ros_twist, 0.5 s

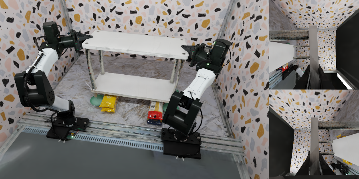R 261 -262 386, 70 72 -1, -5 3 -100, 17. L 271 208 401, 50 -87 -1, 3 1 100, 18. Camera -476 -133 770, 73 11 -68, 15 -99 0

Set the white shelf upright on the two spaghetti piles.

right_twist: {linear: {x: -0.001, y: 0.001, z: -0.033}, angular: {x: 0.00, y: -0.01, z: 0.00}}
right_gripper: {position: 0.070}
left_twist: {linear: {x: 0.000, y: 0.001, z: -0.036}, angular: {x: -0.01, y: 0.01, z: 0.00}}
left_gripper: {position: 0.070}
